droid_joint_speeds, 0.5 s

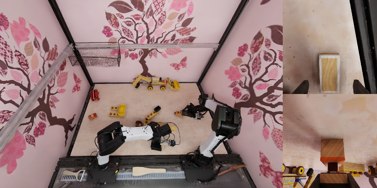R joints -16 106 65 -45 -38 97, 347 -297 60, 23 57 -79, -93 36 0, 31. L joints -70 107 70 -40 9 34, 105 -64 41, -6 -25 -97, -97 26 0, 59. Camera -123 63 887, 63 -1 -77, -2 -100 0

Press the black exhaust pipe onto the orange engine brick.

[-0.01, 0.03, -0.04, 0.05, 0.00, -0.01, 0.81, 0.00, 0.00, 0.00, 0.00, 0.00, 0.00, 0.36]
